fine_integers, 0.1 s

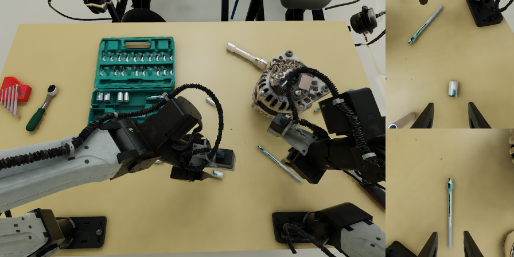R 163 -247 73, 17 18 -97, 73 -68 0, 31. L 144 -51 67, -17 -68 -72, -97 23 1, 42. Camera 67 -3 554, 34 -2 -94, -2 -100 1
16335,-24734,7338,-27769,-12024,-3464,3149,14411,-5057,6682,15372,-19240,6069,4214

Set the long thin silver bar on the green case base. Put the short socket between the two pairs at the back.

16318,-24741,7336,-27773,-12000,-3455,3058,14002,-6435,7292,14500,-19287,6288,4083
